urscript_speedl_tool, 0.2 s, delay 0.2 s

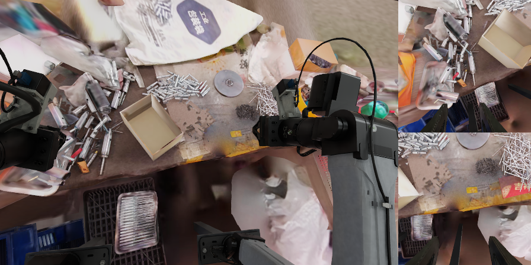R 270 448 175, -5 93 36, 100 2 9, 62. L -209 422 117, 6 90 43, 98 2 -18, 40. Camera 700, 19 93 32, 98 -20 0

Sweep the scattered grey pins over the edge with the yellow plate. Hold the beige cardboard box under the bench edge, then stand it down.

speedl(in_tool([0.017, 0.024, 0.127, 0.01, -0.22, -0.05]), a=5) # right
rq_move(85) # right
speedl(in_tool([0.017, 0.130, 0.073, -0.19, -0.01, 0.38]), a=5) # left
rq_move(144) # left
